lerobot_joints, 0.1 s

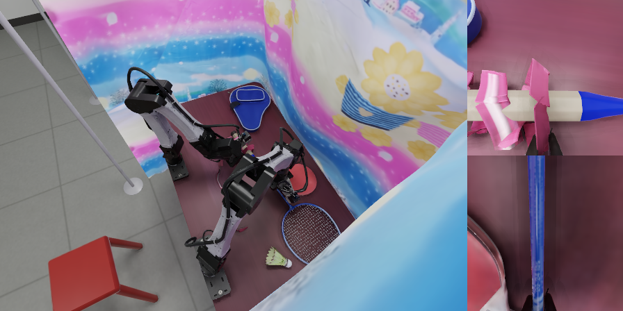R joints 28 121 85 -56 0 108, 339 -49 23, -2 0 -100, -98 -18 2, 7. L joints -38 79 22 0 -31 -37, 271 134 38, 69 13 -71, 18 -98 -1, 6. Camera 17 -389 956, 20 49 -85, 92 -39 0
{"right_j1.pos": 27.9, "right_j2.pos": 120.6, "right_j3.pos": 84.8, "right_j4.pos": -55.8, "right_j5.pos": 0.3, "right_j6.pos": 107.8, "right_grip.pos": 8, "left_j1.pos": -37.7, "left_j2.pos": 78.8, "left_j3.pos": 22.3, "left_j4.pos": -0.4, "left_j5.pos": -31.1, "left_j6.pos": -37.5, "left_grip.pos": 7}

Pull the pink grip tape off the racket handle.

{"right_j1.pos": 29.5, "right_j2.pos": 119.4, "right_j3.pos": 91.7, "right_j4.pos": -62.3, "right_j5.pos": 4.0, "right_j6.pos": 109.0, "right_grip.pos": 0, "left_j1.pos": -36.1, "left_j2.pos": 73.7, "left_j3.pos": 22.7, "left_j4.pos": -2.3, "left_j5.pos": -28.1, "left_j6.pos": -37.9, "left_grip.pos": 4}
